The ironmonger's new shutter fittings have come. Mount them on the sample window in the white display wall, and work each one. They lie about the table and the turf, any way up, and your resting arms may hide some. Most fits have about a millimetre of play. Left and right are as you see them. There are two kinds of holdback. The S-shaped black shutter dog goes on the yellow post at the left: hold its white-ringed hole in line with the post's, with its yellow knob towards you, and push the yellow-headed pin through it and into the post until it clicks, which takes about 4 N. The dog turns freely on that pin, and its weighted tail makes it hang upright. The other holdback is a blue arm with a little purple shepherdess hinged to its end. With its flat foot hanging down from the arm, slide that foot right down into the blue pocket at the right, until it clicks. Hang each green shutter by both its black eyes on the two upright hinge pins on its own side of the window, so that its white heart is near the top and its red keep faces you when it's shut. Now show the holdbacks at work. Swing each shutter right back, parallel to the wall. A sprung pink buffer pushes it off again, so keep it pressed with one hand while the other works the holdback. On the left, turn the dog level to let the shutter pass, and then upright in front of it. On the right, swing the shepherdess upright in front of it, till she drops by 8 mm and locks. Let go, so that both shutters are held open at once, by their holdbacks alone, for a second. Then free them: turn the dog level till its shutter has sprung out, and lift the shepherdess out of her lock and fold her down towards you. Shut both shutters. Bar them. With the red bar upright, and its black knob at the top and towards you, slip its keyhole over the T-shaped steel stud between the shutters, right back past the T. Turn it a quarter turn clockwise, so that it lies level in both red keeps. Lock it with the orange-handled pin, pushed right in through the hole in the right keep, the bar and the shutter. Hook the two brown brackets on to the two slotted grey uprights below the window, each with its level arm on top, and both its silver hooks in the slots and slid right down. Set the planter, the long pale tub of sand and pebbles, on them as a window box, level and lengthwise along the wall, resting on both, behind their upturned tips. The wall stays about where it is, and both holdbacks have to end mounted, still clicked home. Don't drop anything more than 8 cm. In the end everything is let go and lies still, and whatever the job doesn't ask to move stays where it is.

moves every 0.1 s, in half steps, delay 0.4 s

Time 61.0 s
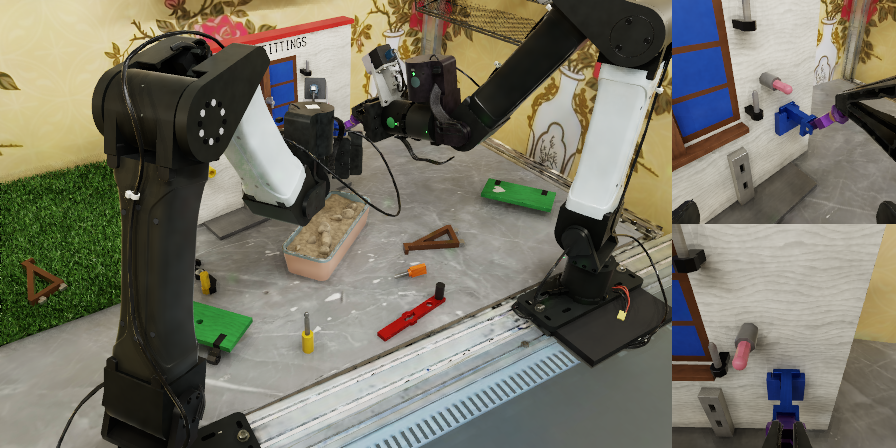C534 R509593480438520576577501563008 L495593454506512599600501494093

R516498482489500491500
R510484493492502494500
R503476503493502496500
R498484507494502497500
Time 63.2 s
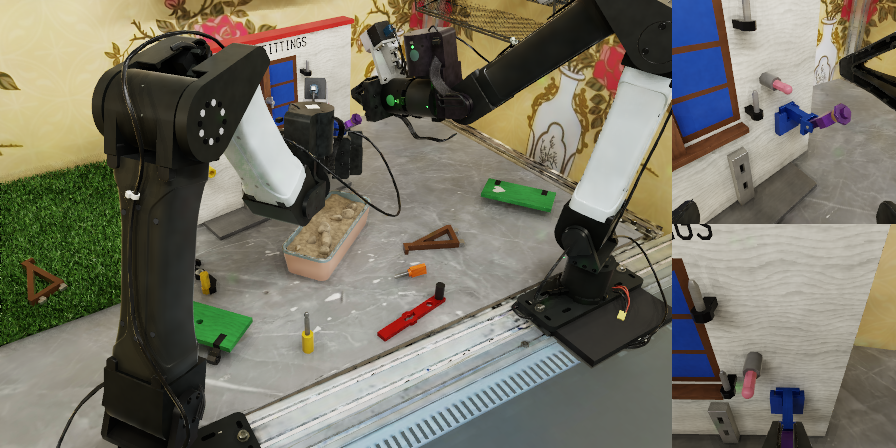C534 R509584480439524575578501563008 L495593454506512599600501494093

R501522504
R500520503
R501520504
R500518503
R500516503
R500514503
R500514503
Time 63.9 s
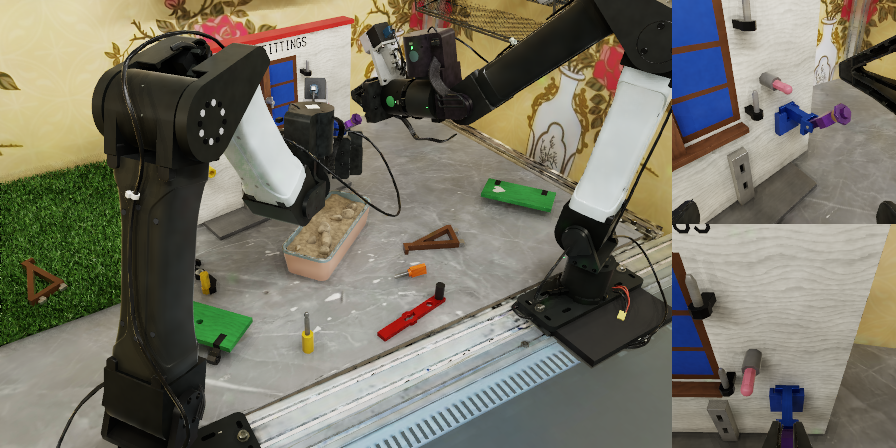C534 R509585480439525575578501563008 L495593454506512599600501494093

R500512503
R500512503
R500512503
R500512503
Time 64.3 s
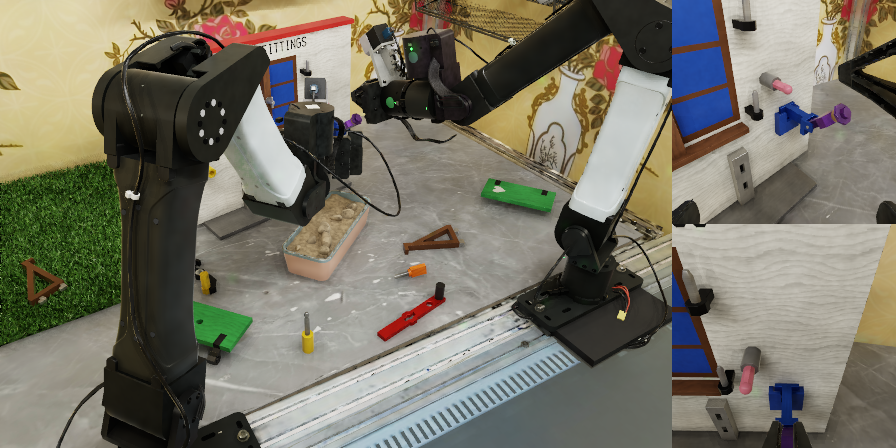C534 R509585480439525575578501563008 L495593454506512599600501494093

R500512503
R500510503
R500506500
hold
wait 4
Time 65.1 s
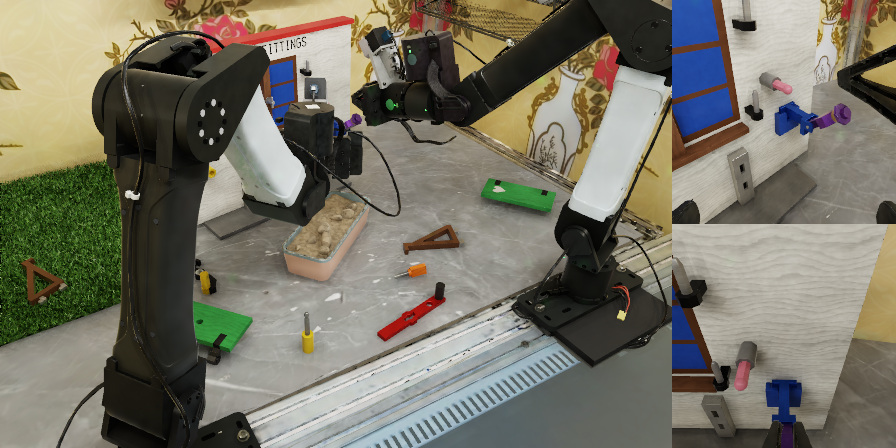C534 R509587481440526575578500563008 L495593454506512599600501494093

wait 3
R500512497
R500524494
R502536493
R500542492
R500536492
R500530492
R502530490
R502534490
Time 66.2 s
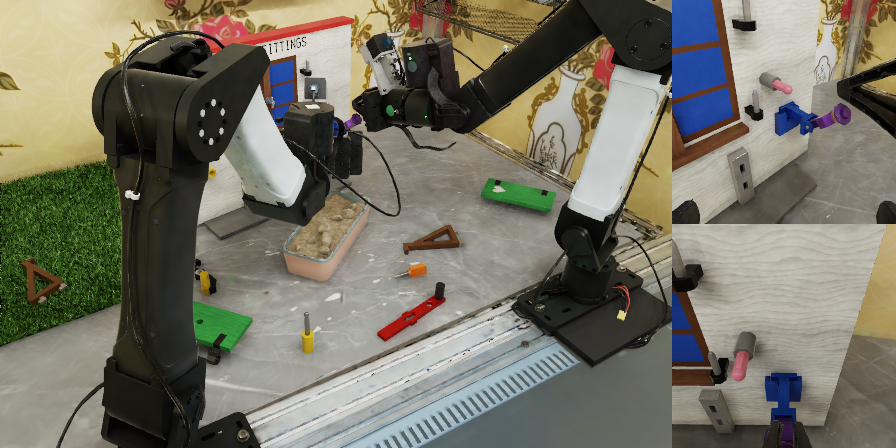C534 R509591480440527575578500563008 L495593454506512599600501494093

R506544489
R507554487496500496500
R507554487493500493500
R506552489490500490500
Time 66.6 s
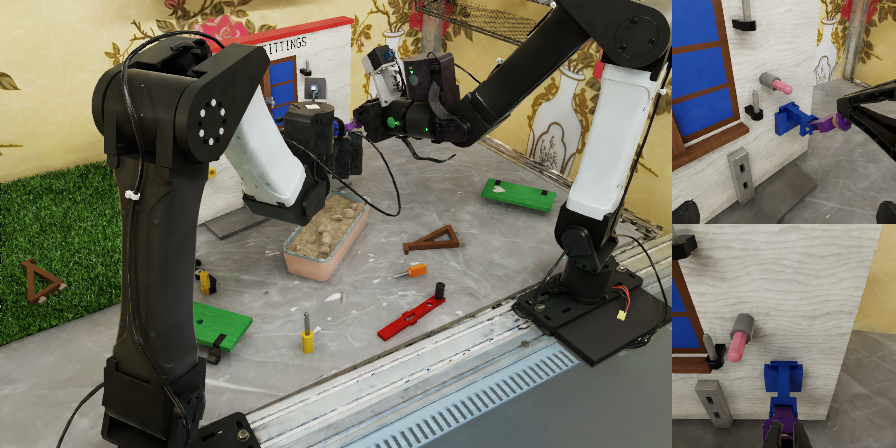C534 R510594480439524575578501563008 L495593454506512599600501494093

R509536483488500487500
R515522478486500486500
R515506478486500486500
R512488480490500487500
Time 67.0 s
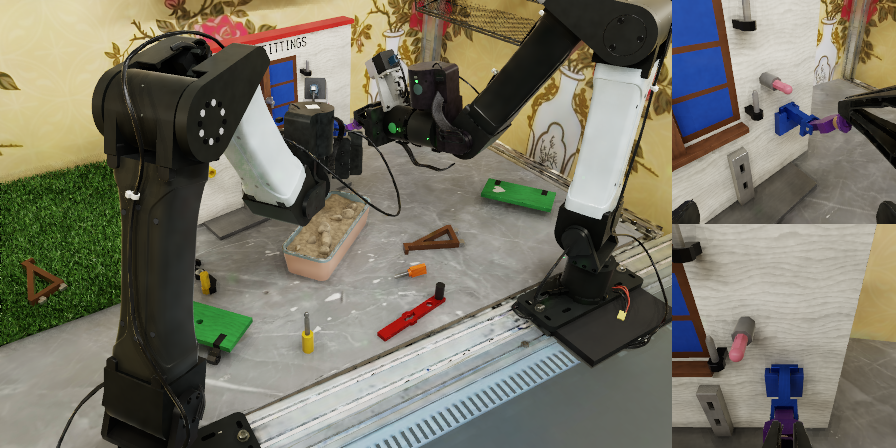C534 R510594480438518576578502563008 L495593454506512599600501494093

R506470492493500493500
R499458501496500496500
R496462504
R496472501
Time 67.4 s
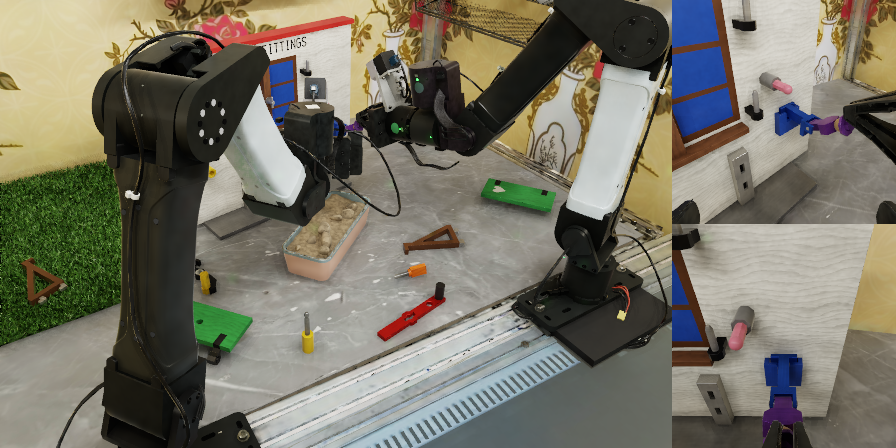C534 R511594478439523575578501563008 L495593454506512599600501494093

R497486497
R499488496
R497484497
R497482497
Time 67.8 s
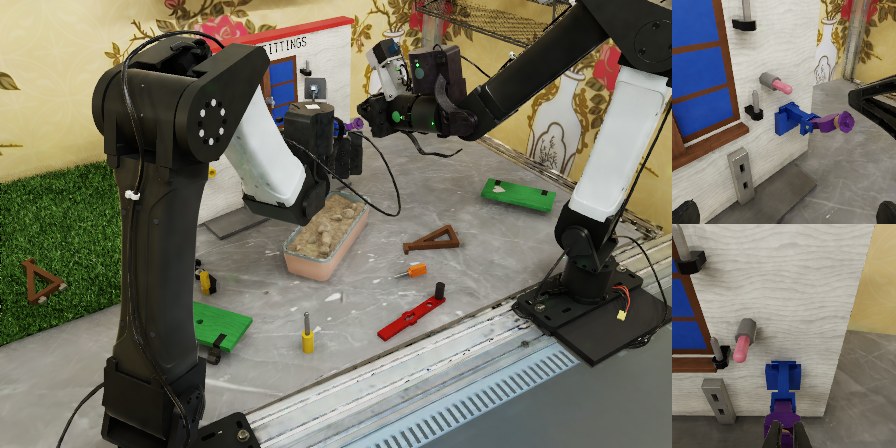C534 R511590478439526575578501563008 L495593454506512599600501494093

R496480498
R496480498
R496480498
R496480498
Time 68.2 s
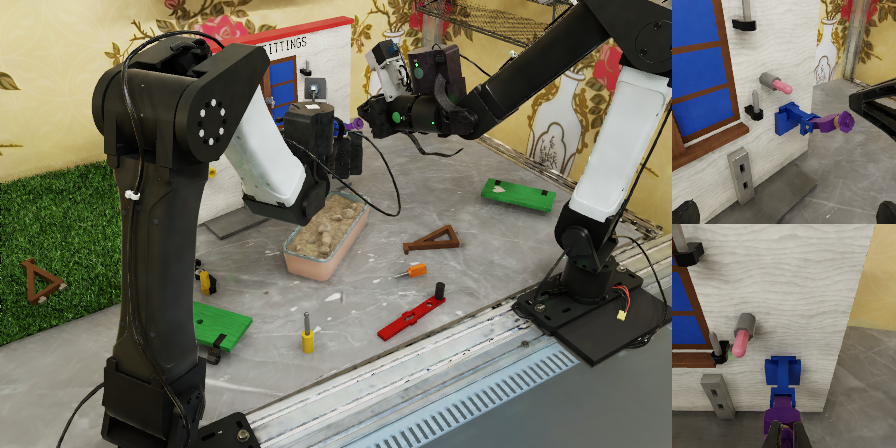C534 R512591478440528575578501563008 L495593454506512599600501494093

R496480498
R499480499
R500482500
R500490500
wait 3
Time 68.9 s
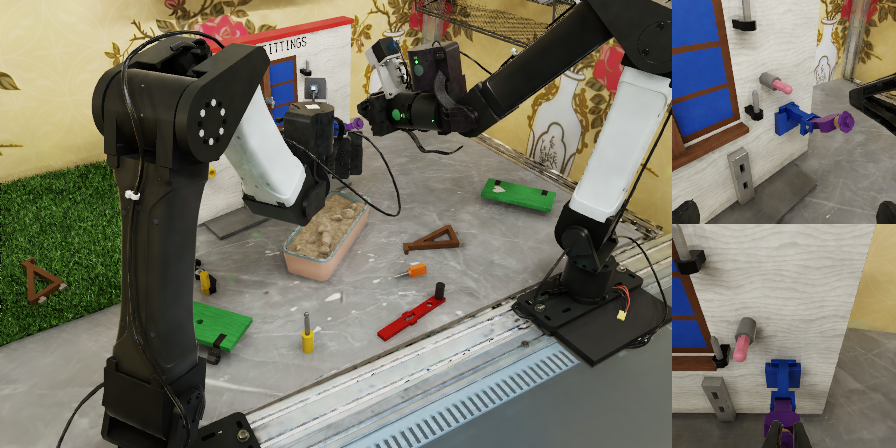C534 R512590478439527575578501563008 L495593454506512599600501494093

R491488511
R482480522
R483482519
R488502511
R498528504496500493500
R500534503495500491500
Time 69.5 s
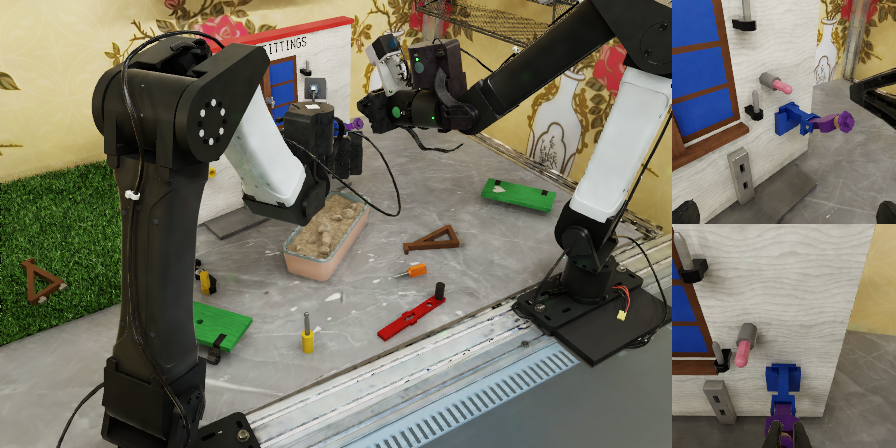C534 R511588478439526575578501563008 L495593454506512599600501494093

R500530503496500493500
R500528503496500493500
R500526503496500493500
R500526503496500493500
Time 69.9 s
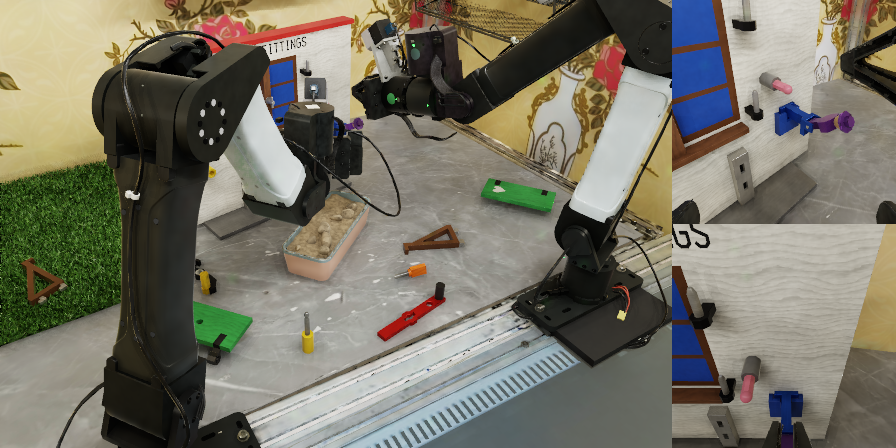C534 R509583480439523576578501563008 L495593454506512599600501494093

R500526503497500494500
R500524503
R500522503
R500522503
R500522503
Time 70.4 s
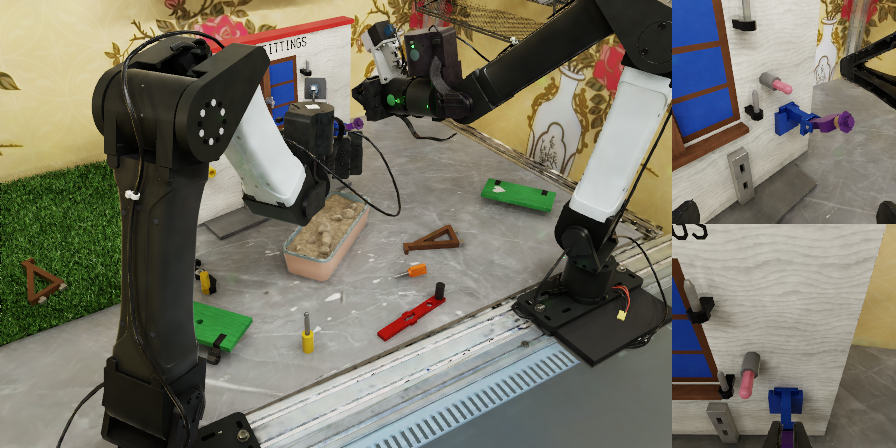C534 R509584480439524575578501563008 L495593454506512599600501494093

R500522503
R500522503
R500518503
R501512501
R503506500
R503504500
hold
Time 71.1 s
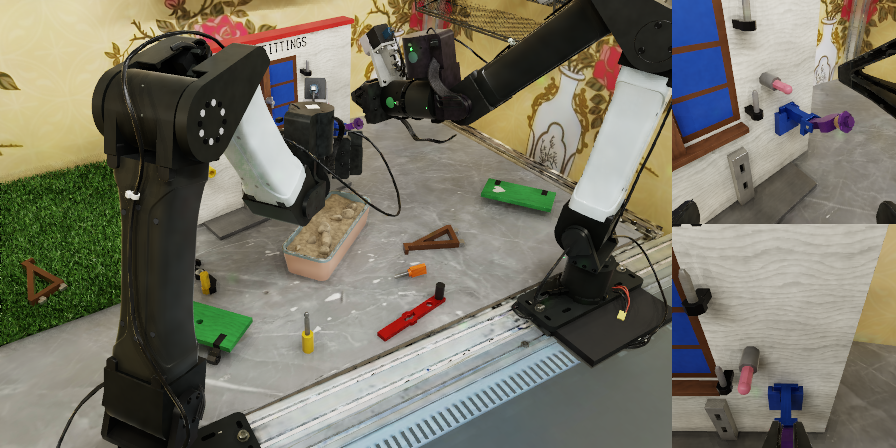C534 R509586480439526575578501563008 L495593454506512599600501494093

R503504500
R503504500
R503504500
R503506500
R503506500
R503506500
R503506500
R503506500
R501506499
R501506499
R501508499
R501506499
R501508499
R503518497
R503530494
R502540493
R502540493
